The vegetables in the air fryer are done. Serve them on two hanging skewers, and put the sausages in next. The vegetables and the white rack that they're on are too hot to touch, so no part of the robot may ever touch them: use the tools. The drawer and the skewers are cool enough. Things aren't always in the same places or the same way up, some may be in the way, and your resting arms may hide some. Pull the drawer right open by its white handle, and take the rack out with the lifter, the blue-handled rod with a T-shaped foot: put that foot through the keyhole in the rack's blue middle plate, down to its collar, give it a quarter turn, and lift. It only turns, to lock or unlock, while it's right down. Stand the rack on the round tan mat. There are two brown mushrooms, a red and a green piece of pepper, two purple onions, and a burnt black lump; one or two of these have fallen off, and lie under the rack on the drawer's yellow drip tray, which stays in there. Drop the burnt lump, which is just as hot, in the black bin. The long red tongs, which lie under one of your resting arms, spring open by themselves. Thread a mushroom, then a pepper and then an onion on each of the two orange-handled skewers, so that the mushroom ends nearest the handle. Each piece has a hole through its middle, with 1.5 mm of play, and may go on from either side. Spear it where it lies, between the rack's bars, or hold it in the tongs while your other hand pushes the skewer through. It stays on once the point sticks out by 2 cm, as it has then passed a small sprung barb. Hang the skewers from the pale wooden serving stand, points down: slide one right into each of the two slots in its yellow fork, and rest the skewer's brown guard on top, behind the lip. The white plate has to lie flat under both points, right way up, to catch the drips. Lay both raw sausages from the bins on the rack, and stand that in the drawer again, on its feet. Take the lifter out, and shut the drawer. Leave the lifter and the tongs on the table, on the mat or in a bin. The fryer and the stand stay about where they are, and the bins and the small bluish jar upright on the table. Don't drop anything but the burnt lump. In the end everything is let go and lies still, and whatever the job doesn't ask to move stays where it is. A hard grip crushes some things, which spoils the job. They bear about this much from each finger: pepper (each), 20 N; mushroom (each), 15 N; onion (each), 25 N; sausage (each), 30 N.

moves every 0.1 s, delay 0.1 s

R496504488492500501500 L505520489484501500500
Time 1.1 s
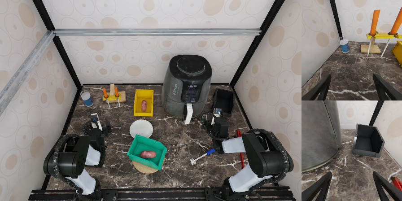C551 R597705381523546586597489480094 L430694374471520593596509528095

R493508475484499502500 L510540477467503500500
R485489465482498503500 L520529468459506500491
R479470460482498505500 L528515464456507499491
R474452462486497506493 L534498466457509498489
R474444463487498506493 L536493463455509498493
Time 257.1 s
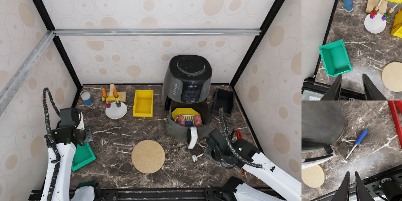C551 R573691324504591542589515458013 L428675340488588546597501525048

R474490528535486485495
R471489526536484485495
R471489524534484487500
R472491521532484487500
R479495516525488490495
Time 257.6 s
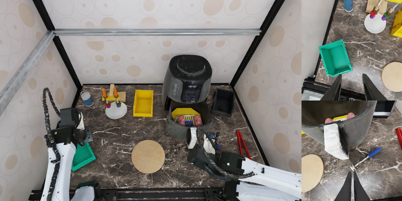C551 R563691328503570571599505490005 L428675340488588546597501525048

R483497511519491492495
R490497509513496496500
R494497508509499498500
R497497507507501500500
R497498506506501500500
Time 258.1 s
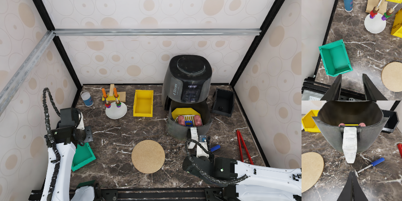C551 R559691329500562579600499500000 L428675340488588546597501525048

R498499506506501501500
R498499506506501501500
R498499505505501501500
R498498503503501501500
R498498502
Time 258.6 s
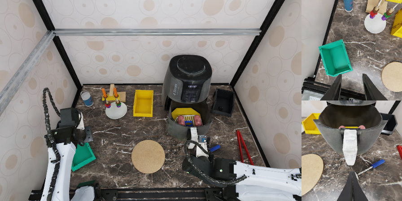C551 R559691331501558581600499500000 L428675340488588546597501525048

hold
hold
hold
hold
R496499506500498500500
R492497513500496500500
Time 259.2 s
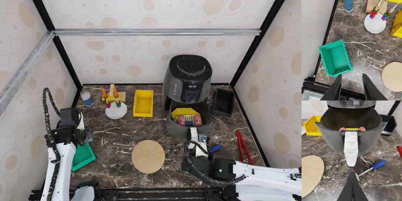C551 R558690331500557582600499500000 L428675340488588546597501525048

R493497517500497500500
R495498518499498501500
R496502510498498501500
R496504504497498501500
R494504500497497501500
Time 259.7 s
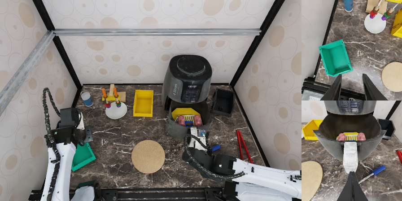C551 R558688337502555583600498498000 L428675340488588546597501525048

R493504499497497502500
R492503506497496502500
R491502511497496503500
R491501516498496503500
R489501517498495503500
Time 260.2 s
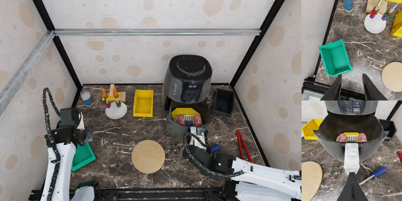C551 R558688340502556583600497499000 L428675340488588546597501525048

R488500524499495504500
R487499529499494504500
R488497535500494504500
R487495538501494505500
R487492541502495505500
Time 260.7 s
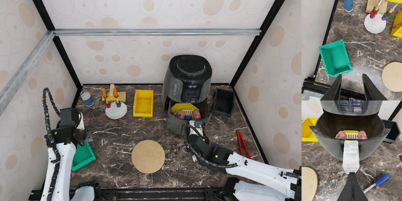C551 R559691350504558581600495499000 L428675340488588546597501525048

R486489543503495506500
R485485545504495507500
R486483547504496508500
R486483541505496508500
R487484535505497507500
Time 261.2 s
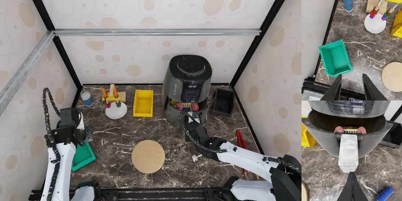C551 R560693364505561579600494498000 L428675340488588546597501525048

R488484527505497507500
R488484524505497507500
R488483524505497507500
R488483524505497507500
R488483524505497507500
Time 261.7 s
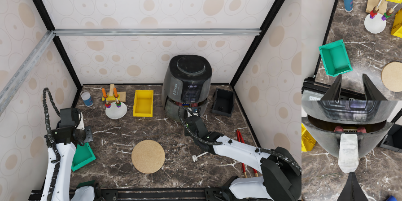C551 R560693369506561579600493498000 L428675340488588546597501525048

R488483524505497508500
R489484524505497507500
R489484525505497507500
R489484521505497507500
R489484517505497507500
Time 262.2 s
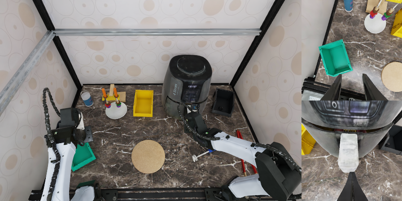C551 R560693373506561579600493498000 L428675340488588546597501525048

R489484514505497507500
R489484513505497507500
R489484513505497507500
R489484512506498507500
R490485510506498506500
